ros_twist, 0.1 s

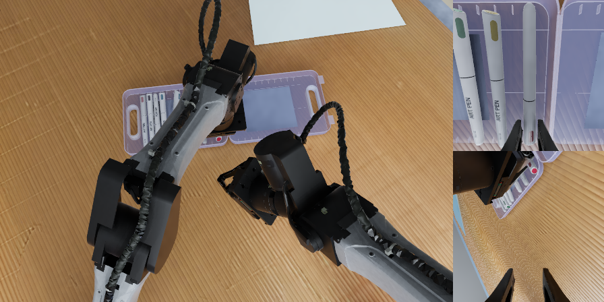R 302 -6 118, 44 54 -72, -43 -57 -70, 32. L 461 2 21, 21 2 -98, 3 -100 -1, 19. Camera 76 22 798, 39 -4 -92, -10 -99 0

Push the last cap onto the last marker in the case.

right_twist: {linear: {x: 0.000, y: 0.000, z: 0.000}, angular: {x: 0.00, y: 0.00, z: 0.00}}
right_gripper: {position: 0.032}
left_twist: {linear: {x: 0.000, y: 0.000, z: 0.106}, angular: {x: 0.00, y: 0.00, z: 0.00}}
left_gripper: {position: 0.018}
